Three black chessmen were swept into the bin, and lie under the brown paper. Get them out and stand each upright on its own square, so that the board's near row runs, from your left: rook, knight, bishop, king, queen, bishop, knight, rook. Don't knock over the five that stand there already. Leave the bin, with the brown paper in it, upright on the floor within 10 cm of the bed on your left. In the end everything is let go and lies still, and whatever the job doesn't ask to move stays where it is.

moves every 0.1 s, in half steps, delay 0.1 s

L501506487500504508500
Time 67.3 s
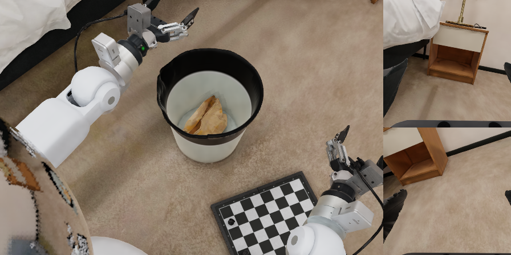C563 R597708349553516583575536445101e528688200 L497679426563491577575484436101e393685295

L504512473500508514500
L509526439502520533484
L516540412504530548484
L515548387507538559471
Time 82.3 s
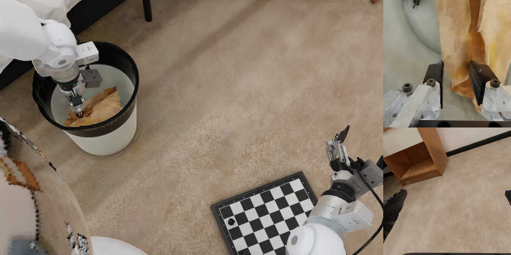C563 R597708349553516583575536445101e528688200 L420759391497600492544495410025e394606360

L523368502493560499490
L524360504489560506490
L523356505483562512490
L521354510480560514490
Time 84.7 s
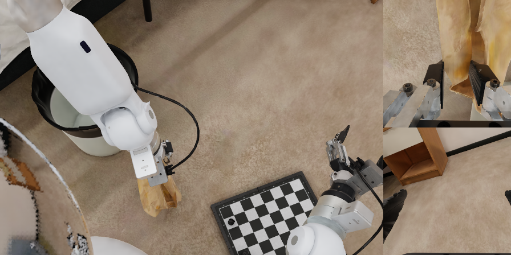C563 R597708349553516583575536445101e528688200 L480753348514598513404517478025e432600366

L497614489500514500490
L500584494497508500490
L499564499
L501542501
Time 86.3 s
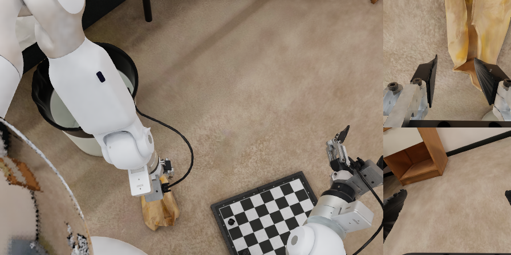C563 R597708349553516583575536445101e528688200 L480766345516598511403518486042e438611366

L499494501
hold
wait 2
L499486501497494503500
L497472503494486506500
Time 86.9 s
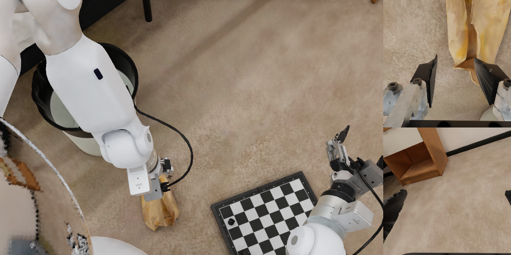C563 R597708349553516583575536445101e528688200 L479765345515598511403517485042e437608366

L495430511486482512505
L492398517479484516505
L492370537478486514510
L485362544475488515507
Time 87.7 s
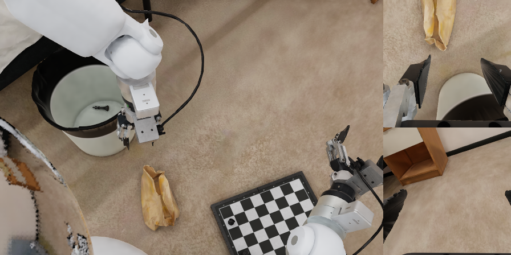C563 R597708349553516583575536445101e528688200 L467724352492598480406486470058e416580362

L436410594496496507506
L427428604503498506500
L413458607509498508500e435506481
L408478612511500511500e450514488
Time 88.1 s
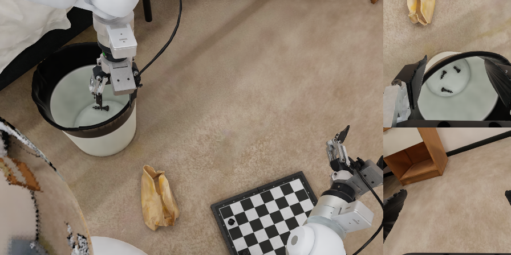C563 R597708349553516583575536445101e528688200 L453707369486596477407479470065e402576357

L411510600507500507500
L411532600507500507500
L430574572508502494500
L455606543508506483500
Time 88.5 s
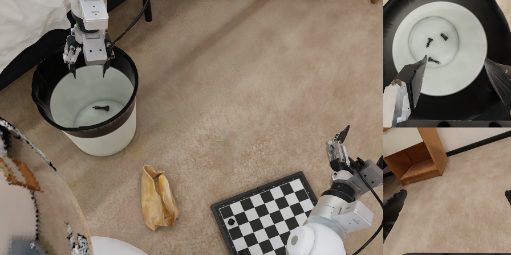C563 R597708349553516583575536445101e528688200 L437710390482597484407478471065e396580357

L472626506504502479500
L483630495504500479500e483568509
L490610490498494482500e496562510
L493590490493490485500
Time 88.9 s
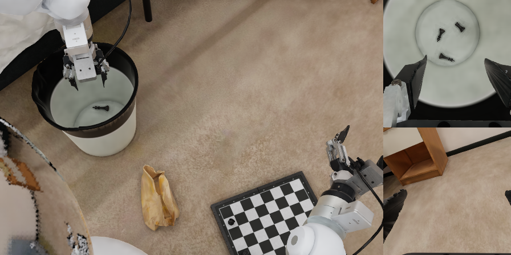C563 R597708349553516583575536445101e528688200 L433733394497599489404494472065e393590358

L493560499496492490500
L493540499497494494500
L499518499
L500506500
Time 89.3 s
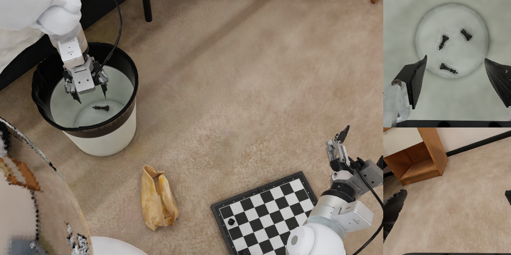C563 R597708349553516583575536445101e528688200 L432744393505599486405500467065e394597360

hold
L504500501
L504500501
hold
hold
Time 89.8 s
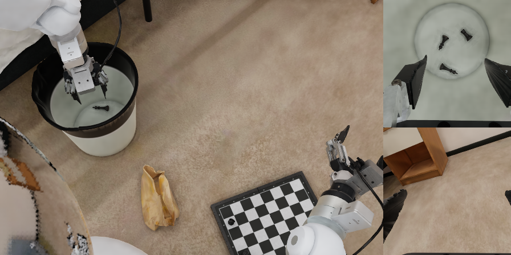C563 R597708349553516583575536445101e528688200 L432744393505599486406500467065e395597360

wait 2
L501514501501506501492
L503528503503510503492
L504564501507524504467
L506592506513536504471
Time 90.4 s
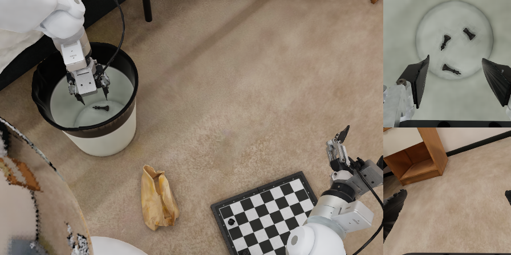C563 R597708349553516583575536445101e528688200 L434748394504599488404501473056e399599362

L506610497511542505479
L504612496510542504493
L503594497507536504500e552570506
L500576497507530504500e535560501
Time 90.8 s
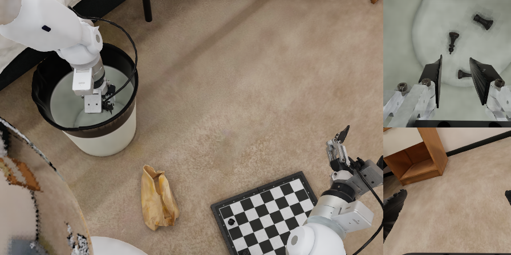C563 R597708349553516583575536445101e528688200 L437768395501600496400501501031e413610365

L503550500506518500500
L501532496503512500500
L497514503
L499504501
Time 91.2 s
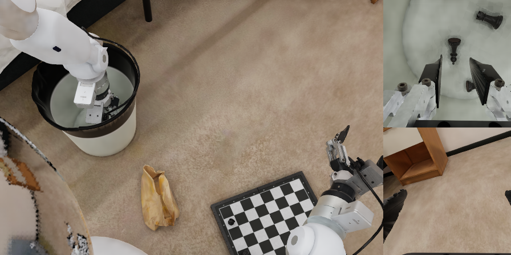C563 R597708349553516583575536445101e528688200 L437777395500600499401500513031e418618365

hold
hold
L499506501501500501494
L499512501501500501494
L500516500
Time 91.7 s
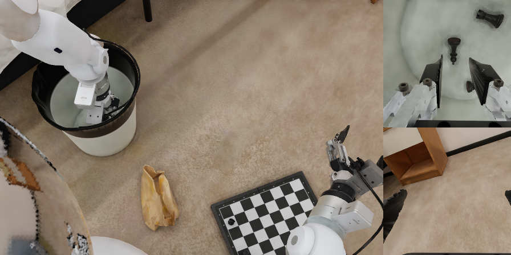C563 R597708349553516583575536445101e528688200 L437778395500600499401500514028e418618365

L501516501
L501516501500498500500
L500514500
L499514499
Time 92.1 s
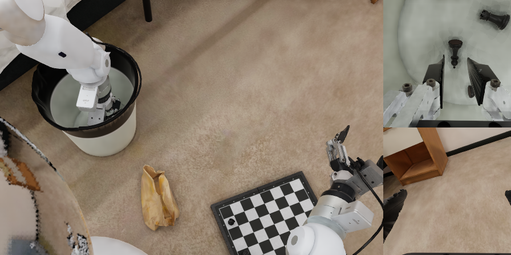C563 R597708349553516583575536445101e528688200 L437781395499600499401499513025e420621365

L499516499
L500516500
L500516500
L500512500
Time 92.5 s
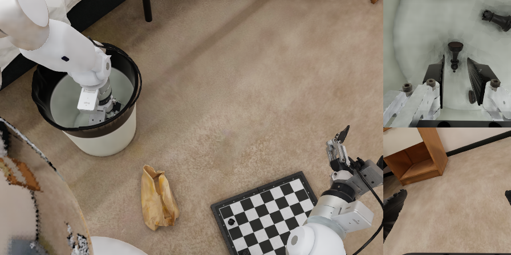C563 R597708349553516583575536445101e528688200 L437783395499600499401499513025e421624365

L499508499
L500506500
L501506499
L501506499
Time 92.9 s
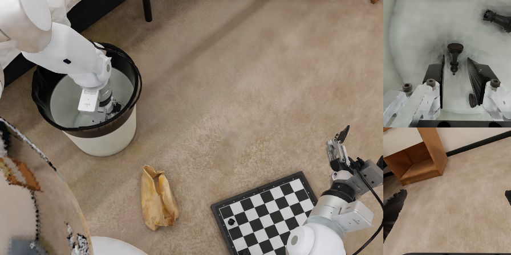C563 R597708349553516583575536445101e528688200 L437785395499600499401499513025e422626364

L500508500
L500508500
L500500500
hold
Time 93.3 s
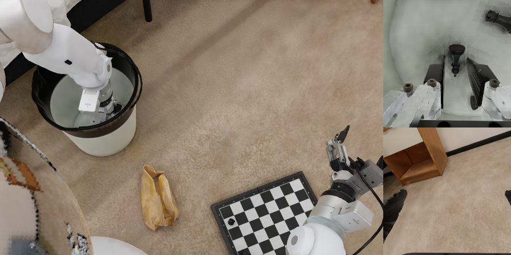C563 R597708349553516583575536445101e528688200 L438786395499600499401500513024e422626364

L500498500
L499496499
hold
L497498500
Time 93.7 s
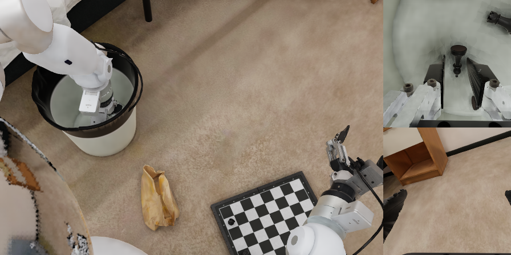C563 R597708349553516583575536445101e528688200 L438785395500600499401500513024e422626364

L496498501
L496498501500500500476
L496498501500500500476
L499500501500500500484
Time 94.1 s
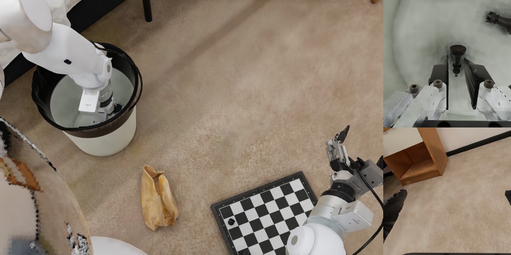C563 R597708349553516583575536445101e528688200 L438785395500600499401500513014e422626364

L500500500500500500491
L500500500500500500491
L500500500500500500491
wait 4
L499484501500494500491
L497470500500490500491
L494430503501476501491
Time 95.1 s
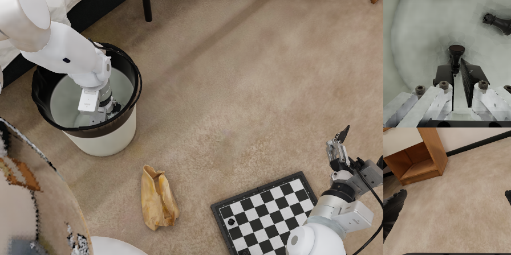C563 R597708349553516583575536445101e528688200 L437783395499600499401499511010e420623364

L492398503503466503491
L499370504506462500491
L501360501504460499491
L504356499500462497491e371430461
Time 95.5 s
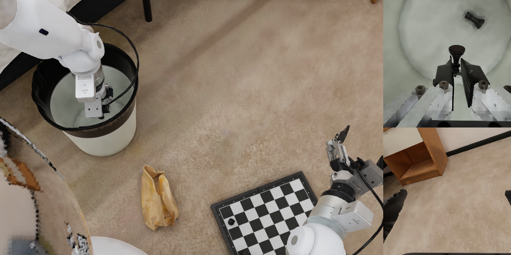C563 R597708349553516583575536445101e528688200 L433763395495600501401495487010e406608364

L506354503500464497491e368454447
L516354507499466496491
L520354505496470499491
L534354505496468499491
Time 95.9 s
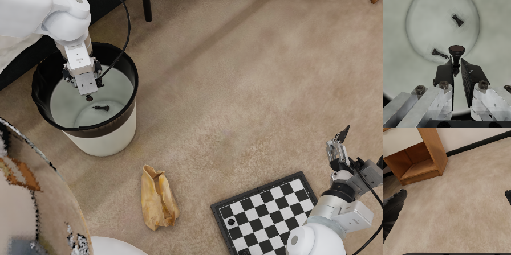C563 R597708349553516583575536445101e528688200 L430736394492600497407491463010e385599355

L548358499496464499491
L585388485496462485491
L614418474500460472491
L625462460497460460491e467528479
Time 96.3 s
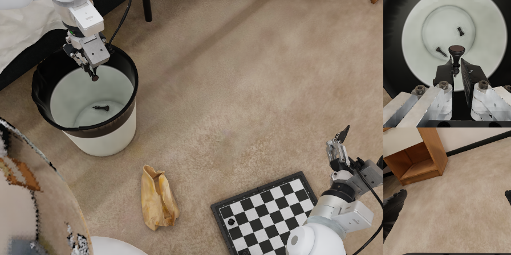C563 R597708349553516583575536445101e528688200 L441712392498600491421493440010e376598350

L634490454496464452491e471532481
L621528447492460462491
L614550446487458473491
L598578450487458496491
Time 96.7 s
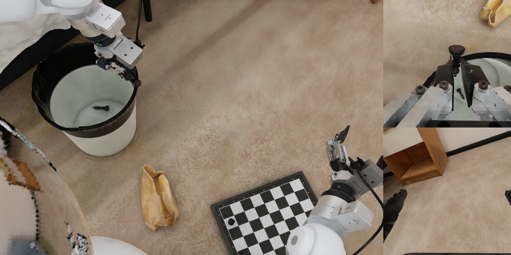C563 R597708349553516583575536445101e528688200 L469711384531595493444512418010e375601349

L583600452486456514491
L570618457486456526491
L560628467489456531491e651548560
L553632471493454533491e649570544
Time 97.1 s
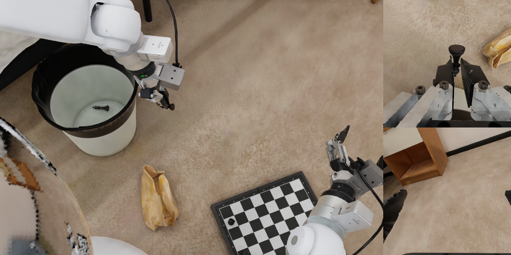C563 R597708349553516583575536445101e528688200 L486729377525597495475501403010e398601361

L555630467495452531491
L549622470498454525491
L546614478500456523491
L538614484502452518491e630568484
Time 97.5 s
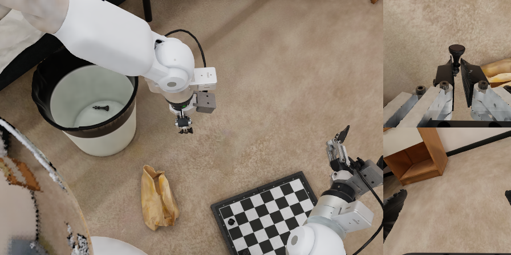C563 R597708349553516583575536445101e528688200 L497753372508600497512496401010e427614366

L537620488502448516491e608588471
L521608490502450507491
L513592493503452500491
L504568496501466499491
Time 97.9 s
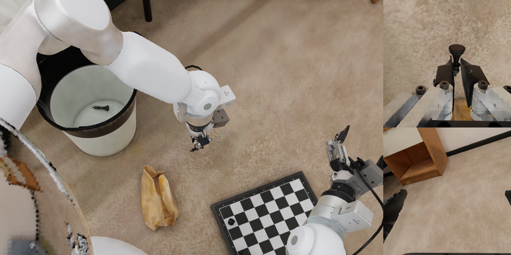C563 R597708349553516583575536445101e528688200 L504774370501600499547499412010e445628362

L503556494500482500491e532532481
L503538497500492500491e537514485
L497528503
L499516504501500501522
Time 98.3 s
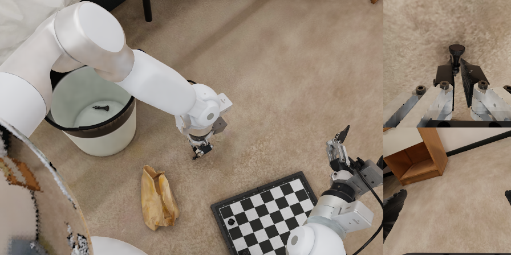C563 R597708349553516583575536445101e528688200 L504784369501600499557499418010e450635358

L500508500500500500522
L500504497500500500518
L499502499500500500507
hold
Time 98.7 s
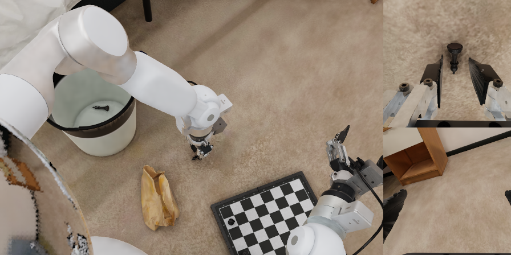C563 R597708349553516583575536445101e528688200 L504785369501600500557499418029e451636358

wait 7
L500484500497504497500
L500466500497508494500
L493424507494516489500
L490390507491524483500
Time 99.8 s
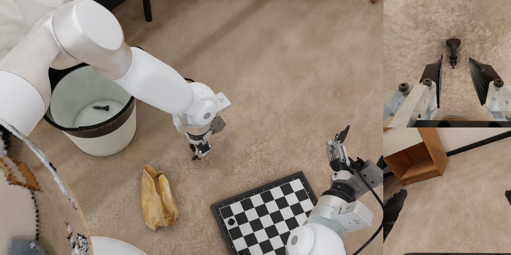C563 R597708349553516583575536445101e528688200 L504781368504600497553496415030e447631360

L469366520493530482500e419376538
L454362522494534480500e408372528
L440362528500536480500
L435364529500536480500
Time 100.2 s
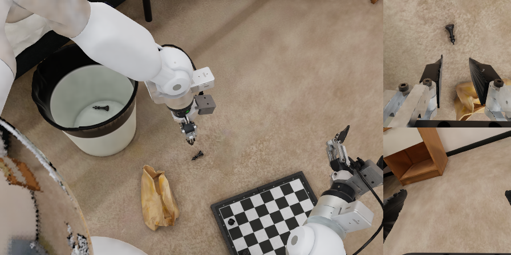C563 R597708349553516583575536445101e528688200 L497757371515598490530486406030e431611366

L440364528503536480500
L440366531504534482500
L434370528504532482500
L428374536505528483500
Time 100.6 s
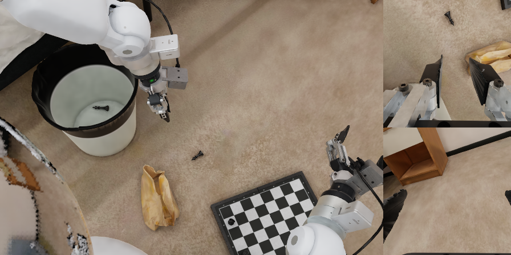C563 R597708349553516583575536445101e528688200 L483731376524596486501485401030e407594363

L413392541504520490500e380464445
L405404547504516496500e393480444
L388432553497514511500
L382452556490512524500
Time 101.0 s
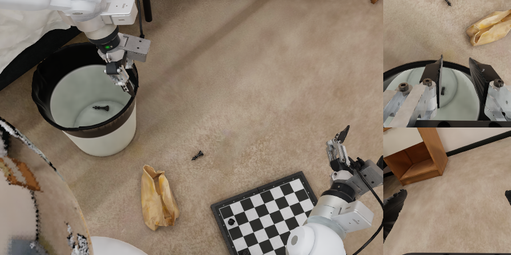C563 R597708349553516583575536445101e528688200 L463712382523596482483485403030e386586354

L375490563492512531500
L374520558495512534500
L392576534503512523500
L417612517513514510500e496546510
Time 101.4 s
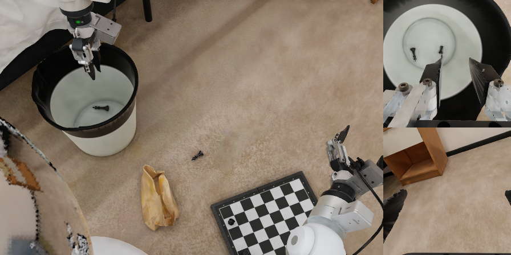C563 R597708349553516583575536445101e528688200 L440712392503597476477478405030e391583355

L446636487514512503500e490560510
L476644473513510498500
L487644468507514498500
L484646468506514500500
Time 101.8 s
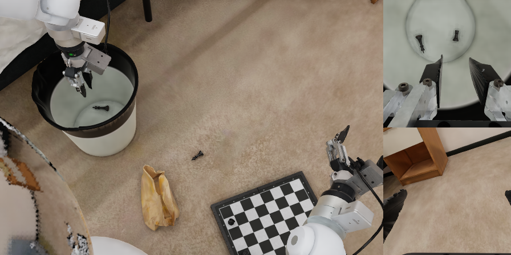C563 R597708349553516583575536445101e528688200 L431738393500599488468488406030e393593359

L481642473506514503500e556582526
L480638469504514504500e555590520
L487616476503512503500
L487596479500510503500
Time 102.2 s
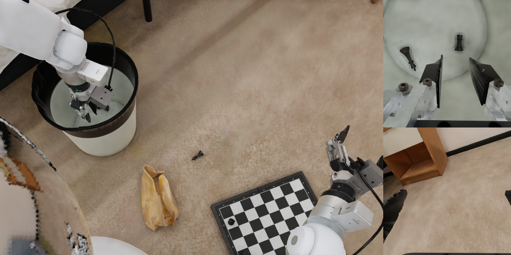C563 R597708349553516583575536445101e528688200 L428765388499600492459492409030e403607363

L493564490
L494540494
L500518500
L503506503
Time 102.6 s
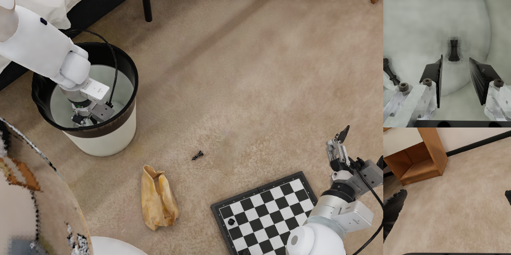C563 R597708349553516583575536445101e528688200 L426776386497600492456492411030e410616364

L506500503
L507500504
L507500504
L506500503
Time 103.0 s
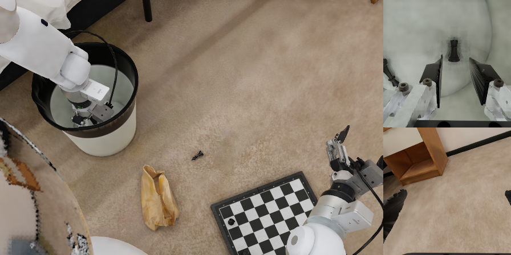C563 R597708349553516583575536445101e528688200 L426777386497600492456492410030e410617364

hold
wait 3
L499512499500502500500
L497524497
L496532496500502500494
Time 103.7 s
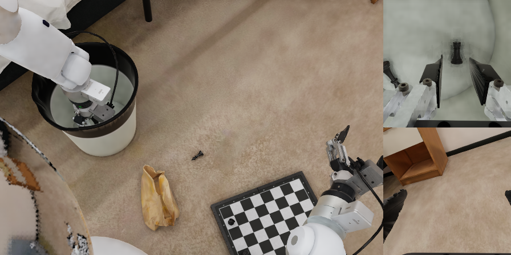C563 R597708349553516583575536445101e528688200 L427778386498600493456492411030e411618364

L496534496500502500494
L496526496
L496518496
L497512500
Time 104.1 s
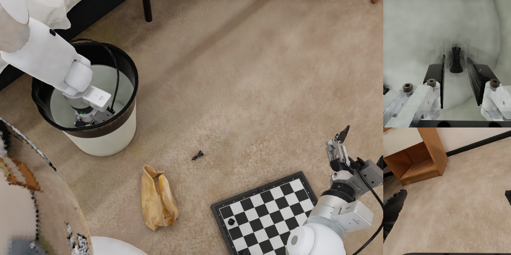C563 R597708349553516583575536445101e528688200 L426784385498600493455492411025e414622364

L499508501
L500504500500500500476
L500502500500500500476
L500500500500500500484
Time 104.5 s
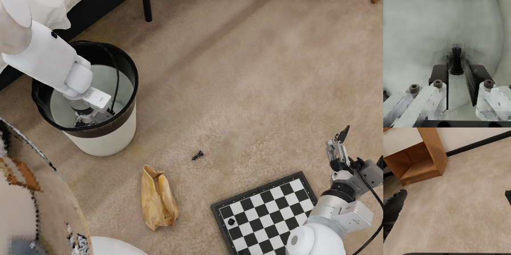C563 R597708349553516583575536445101e528688200 L426785385498600493455492411014e414624364

L500500500500500500491
L500500500500500500491
L500500500500500500491
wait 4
L501484501499502501491
L503466506
L507426515494506500491
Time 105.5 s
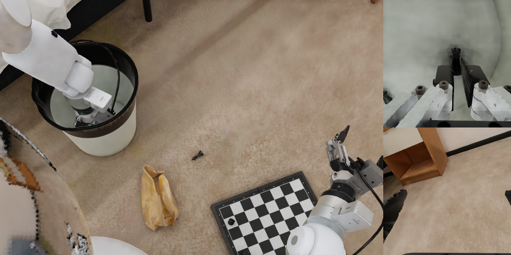C563 R597708349553516583575536445101e528688200 L427783385498600492454492411010e414622364

L509394520490510499491
L517368531491514497491
L520358531493516499491
L522354527496518499491e426420478
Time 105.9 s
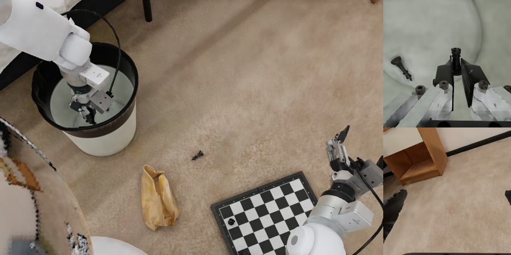C563 R597708349553516583575536445101e528688200 L427763388495599485447485417010e407608364

L522356524497522497491e418434470
L524356518497526494491
L527354518499532496491
L537358511499540496491
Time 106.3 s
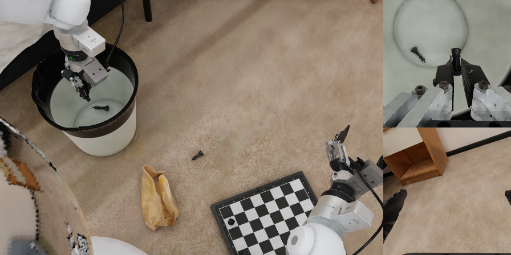C563 R597708349553516583575536445101e528688200 L429735392491598483432481429010e394595359

L551364505499546496491e463470475
L586394494500552492491e491476492
L623424485503554483491
L635466472505558483491
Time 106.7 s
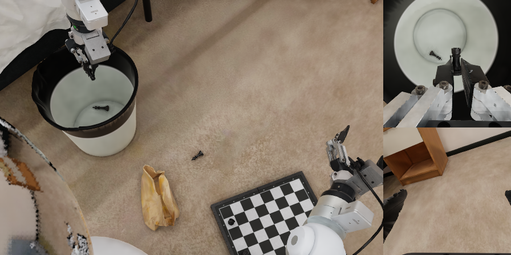C563 R597708349553516583575536445101e528688200 L441712392489598485412484455010e390588356

L638494470508556483491
L627534461505558489491
L618560461506560491491
L594592463504558496491e602538532
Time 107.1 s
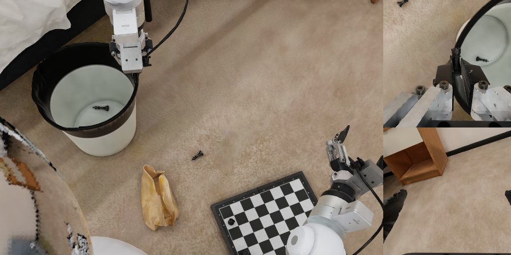C563 R597708349553516583575536445101e528688200 L468712387497600493400497493010e403585360

L577612469501556499491e602558530
L555632475499550501491
L541638481500548503491
L528644485501544504491
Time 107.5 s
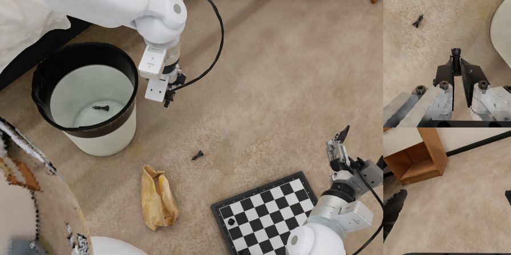C563 R597708349553516583575536445101e528688200 L484733383498600497405499532010e424594366

L525644485500540503491
L524644487501536501491e576606490
L521642490501532501491e569610481
L515626487500524500491
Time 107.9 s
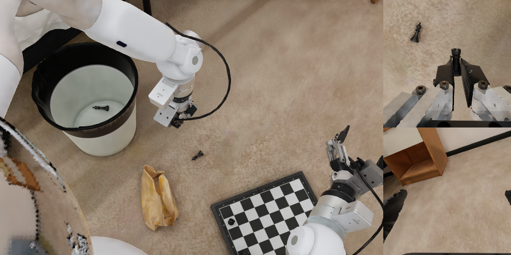C563 R597708349553516583575536445101e528688200 L491761381497600499418498558010e441612365

L507612493501518499491
L500584500501510499491
L493564502
L496542504
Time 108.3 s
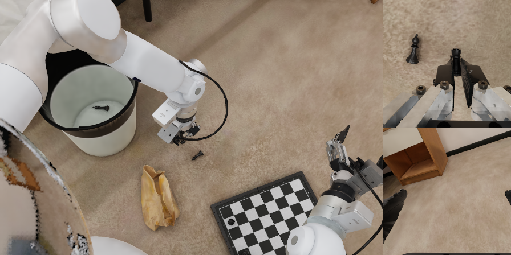C563 R597708349553516583575536445101e528688200 L494780380499600499425500566010e449627361

L496532504
L497516503500502500522
L496506501500502500522
L497500503500500500518
